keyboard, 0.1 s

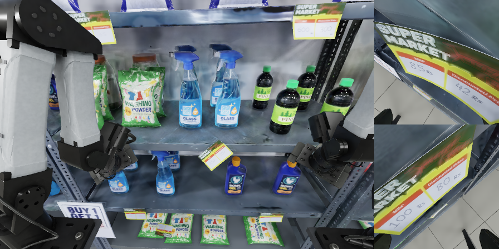R 389 409 403, 32 77 55, 73 17 -66, 92. L -262 421 449, -24 69 68, 83 -22 52, 92. Camera 356, -1 51 86, 100 3 0

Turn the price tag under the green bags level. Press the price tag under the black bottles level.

R> d1 f2 s1 L> a1 f2
